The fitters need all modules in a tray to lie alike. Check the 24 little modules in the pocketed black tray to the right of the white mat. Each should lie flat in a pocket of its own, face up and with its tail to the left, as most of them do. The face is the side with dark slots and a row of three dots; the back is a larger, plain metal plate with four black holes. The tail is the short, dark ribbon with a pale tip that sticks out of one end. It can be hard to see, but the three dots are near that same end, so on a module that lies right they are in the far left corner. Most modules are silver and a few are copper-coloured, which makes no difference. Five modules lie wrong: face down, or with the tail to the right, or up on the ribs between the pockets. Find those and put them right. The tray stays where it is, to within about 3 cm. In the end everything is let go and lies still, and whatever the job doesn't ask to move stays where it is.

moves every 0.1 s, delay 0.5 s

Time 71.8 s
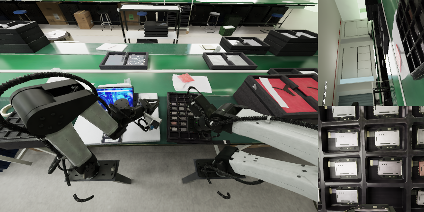C552 R546630316495593537599508494028 L503609340582503557492600505022

R502500504504499501500 L499495501
R502500504504499501500 L499495501
R502500504504499501500 L500496501
R502500504504499501500 L500496501
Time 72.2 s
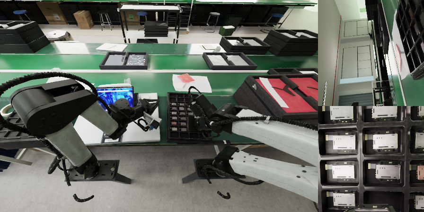C552 R547630317495592538600508495028 L503609340582503558492600506022

R502500504504499501500 L500497500
R502499504504499501500 L500497500
R501498504 L500497500
R500499503 L500497500
L500497500
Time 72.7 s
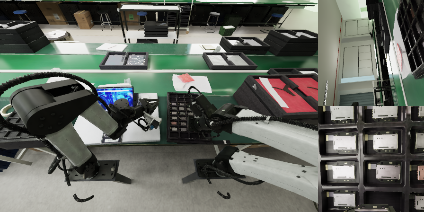C552 R547630317495592538600508495028 L503608340581503558492600506022

L500497500
L500497500
L500498500
L500497500
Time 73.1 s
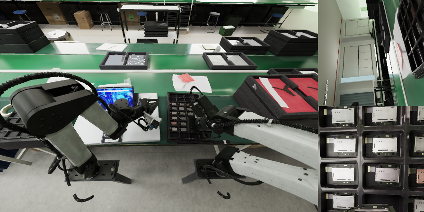C552 R547630318494591541600509496028 L503608340581503558492600506022

L500498500
L500498500
L500498500
L500498500
hold
L500498500
hold
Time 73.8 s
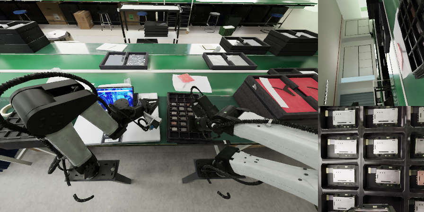C552 R547630318493591541600509496028 L503608340581502558492600507022

hold
R502502499499500499500
R503505498498501498500
R503505497498501498500
R503508496496500497500
R503510496495500497500
R503510496495500497500
R503510495494500497500
R502510495494500496500
R501510495495500497500
R501509495495500497500
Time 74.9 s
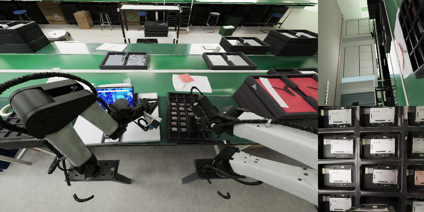C552 R548631318495591541600507496028 L503608340581502558493599507022

R502509496495500497500
R502509495495500497500
R502510495494500497500
R502509495494500497500
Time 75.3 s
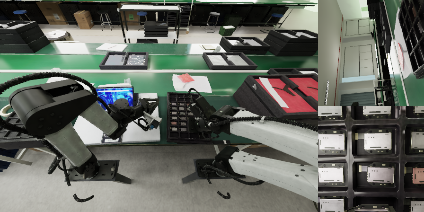C552 R549634317498593536600504495028 L503608340581502558493599507022

R502509495494500497500
R502508495495500497500
R501507495495500497500
R502508494495500497500
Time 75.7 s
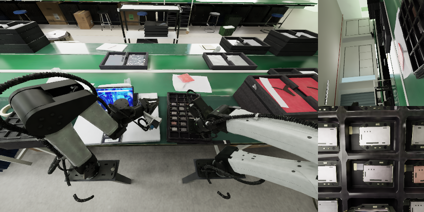C552 R549636316501594533600501495028 L503608340581502558493599507022

R500500500500500500500
R500500500
R500500499
hold
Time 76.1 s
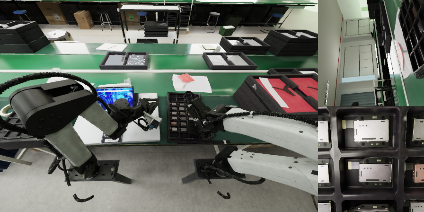C552 R550638315503595530600499495028 L503608340581502558493599507022

R501501498
R501501498
R501503498499500499514
R501505498499500499505
R501501497501500501500
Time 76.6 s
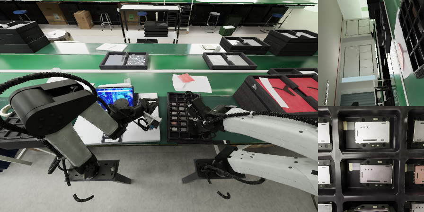C552 R550638316503595530600499495028 L503608340581502558493599507022

R501498497503500503500
R502492496507500505500
R501486497511500508500
R501481500507500506500
R502480502502500502500
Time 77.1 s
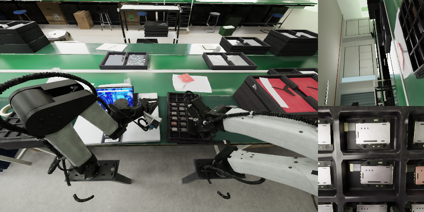C552 R550638316502595531600499495034 L503608340581502558493599507022

R508482512491499498500
R512478523486499498500
R515482536479497498500
R515489539474493499500
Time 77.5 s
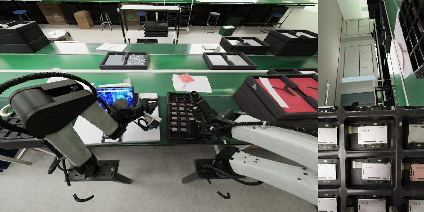C552 R550634316496591541600507495033 L503608340581502558493599507022

R511496531475491501500
R506498521480491503500
R500501503485492504500
R498504494489494504500
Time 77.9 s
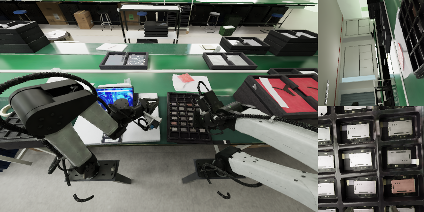C552 R555628324500592538599505488033 L503608340581502558493599507022

R497504491492495504500
R497505492493497504500
R496505492493497504500
R495506492494498504500
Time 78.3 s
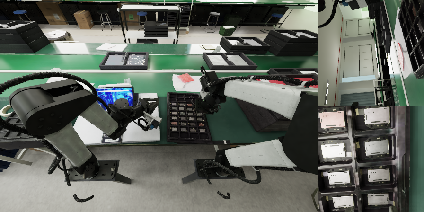C552 R562627338503598521599499489033 L503608340581502558493599507022

R494505492494498504500
R493505492494499504500
R493505492494499504500
R493505492494499504500
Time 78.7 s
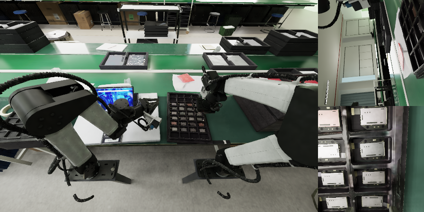C552 R563628338503598518600498492033 L503608340581502558493599507022

R493505492494499504500
R493505492494499504500
R493505492494499504500
R493505492494499504500
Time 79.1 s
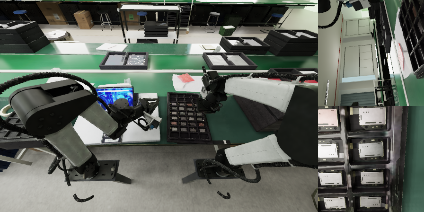C552 R563628338503598518600498493033 L503608340581502558493599507022

R494504493495499504500
R496502494496500503500
R497500495497500502500
R499499496
R499499497
R500499498
hold
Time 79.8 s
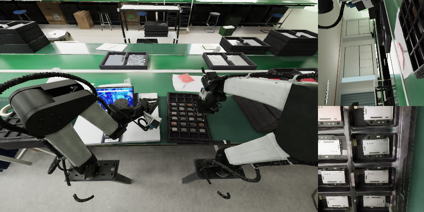C552 R562629337500599515600501494033 L503608340581502558493599507022

hold
hold
hold
hold
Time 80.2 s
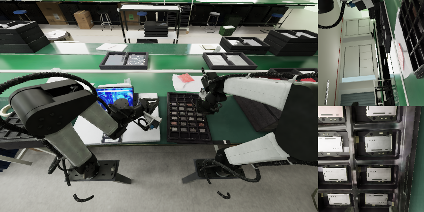C552 R562629336499599514600502494033 L503608340581502558493599507022

hold
R499498501
R499498502
R499498502
R499498502
R499498502
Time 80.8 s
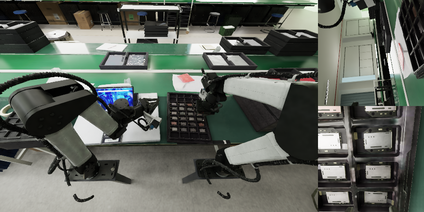C552 R562630335499599512600502494033 L503608340581502558493599507022

R501501501499500499500
R503503500498500499500
R503504499
R503505498497500499500
R502506498497500499500
R502506498497500499500
R501506498497500499500
